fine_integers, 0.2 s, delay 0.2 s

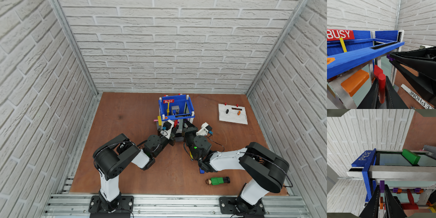R 350 -46 199, 97 25 -1, 0 -3 -100, 9. L 341 2 165, 79 -62 1, -62 -79 2, 11. Camera -121 68 897, 62 0 -78, 1 -100 1
34990,-4554,19916,-13451,10146,-10403,878,34061,221,16487,18310,-6165,18313,1068

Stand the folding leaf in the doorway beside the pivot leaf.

34939,-4648,19850,-13408,10184,-10373,2122,34028,180,16531,18266,-6223,18340,0
